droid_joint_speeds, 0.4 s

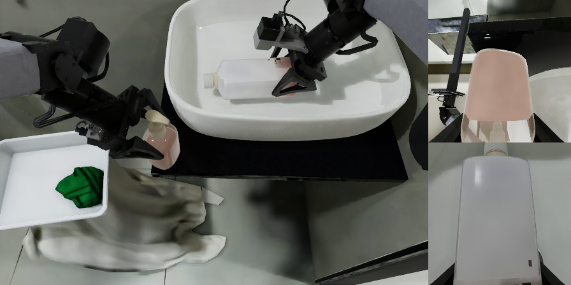R joints 12 143 135 -75 -37 -80, 475 -102 90, -4 62 -79, 100 7 1, 69. L joints -14 106 73 -46 43 -103, 329 116 88, -4 -69 -72, 100 -7 1, 68. Camera 57 0 554, 49 3 -87, 3 -100 -2

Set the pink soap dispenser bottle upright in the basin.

[0.00, 0.01, 0.01, -0.01, 0.00, 0.00, 0.36, 0.00, -0.01, -0.01, 0.01, 0.00, 0.00, 0.37]
